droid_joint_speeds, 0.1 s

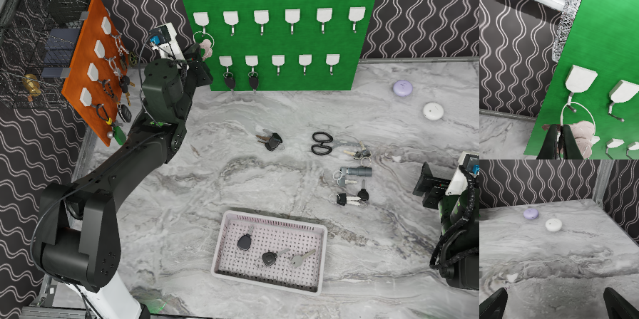R joints -2 90 14 57 6 5, 364 -343 88, 93 -16 -33, -18 -98 -4, 90. L joints -13 106 73 26 -5 -21, 563 203 273, 99 -10 -12, -6 -94 34, 5. Camera -3 -1 868, 44 13 -89, 7 -99 -11

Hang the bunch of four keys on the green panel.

[0.00, 0.00, 0.00, 0.00, 0.00, 0.00, 0.00, 0.02, 0.08, 0.02, 0.08, 0.02, 0.00, 0.99]
